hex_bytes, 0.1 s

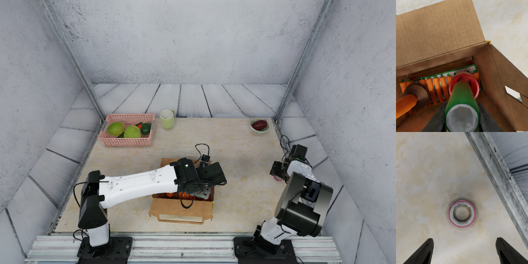R 412 805 440, 20 91 37, 88 0 -48, 74. L 8 690 324, 12 91 39, 94 2 -33, 35. Camera 875, 0 75 66, 100 -1 0

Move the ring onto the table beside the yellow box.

80080080080080080032E7FE801806800800800AEE
